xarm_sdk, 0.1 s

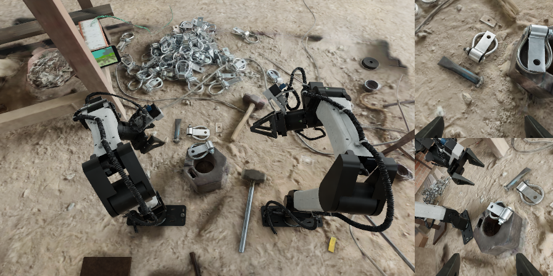R 216 -92 233, 6 92 -39, 69 -32 -65, 56. L 239 234 148, 35 -60 -72, -86 -50 1, 80. Camera -179 47 816, 52 1 -86, 1 -100 -1
right.set_servo_cartesian([215.8, -92.0, 232.6, -120.6, -40.6, 17.1])
right.set_gripper_position(502)
left.set_servo_cartesian([239.4, 234.5, 147.8, 179.3, -44.1, -59.3])
left.set_gripper_position(720)

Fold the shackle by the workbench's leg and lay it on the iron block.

finish()
